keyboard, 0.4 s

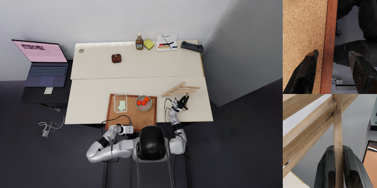R 307 906 299, 50 -63 60, 49 -36 -79, 10. L -97 1048 74, 57 82 0, 0 0 -100, 42. Camera 1096, -2 94 33, 100 2 0

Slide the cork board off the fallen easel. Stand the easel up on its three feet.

R> f5 z40 L> x1
